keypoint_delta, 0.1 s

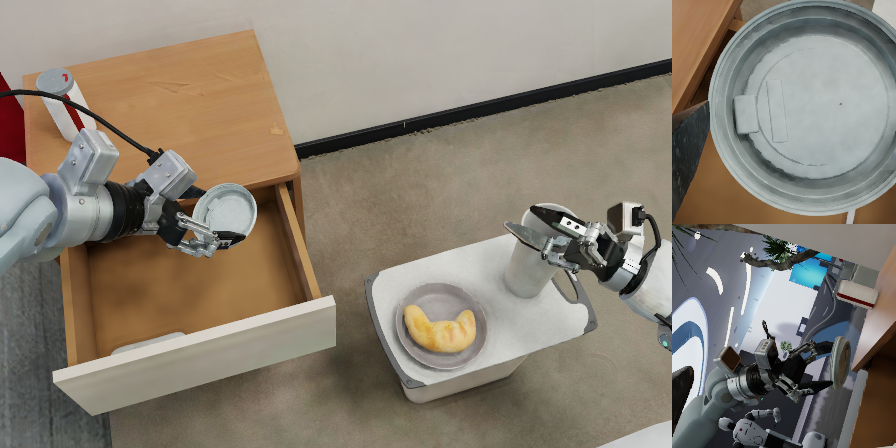R 221 645 424, -88 -21 42, -3 92 39, 101. L -148 693 457, 58 69 43, 63 -4 -78, 90. Camera 1134, 0 84 54, 100 0 0

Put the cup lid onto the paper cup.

R465500489507487498492497495 L510502494490482534541482475
